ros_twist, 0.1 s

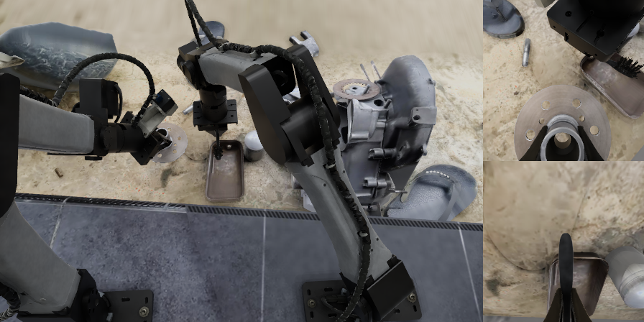R 401 17 80, -5 -2 -100, 2 -100 2, 10. L 356 140 139, 41 -46 -79, -76 -65 -2, 30. Camera 5 -4 775, 41 -5 -91, -5 -100 3

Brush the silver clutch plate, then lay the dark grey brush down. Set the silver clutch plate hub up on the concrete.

right_twist: {linear: {x: -0.034, y: 0.042, z: 0.004}, angular: {x: 0.02, y: -0.07, z: -0.01}}
right_gripper: {position: 0.000}
left_twist: {linear: {x: 0.074, y: 0.087, z: -0.031}, angular: {x: -0.03, y: -0.02, z: -0.08}}
left_gripper: {position: 0.000}
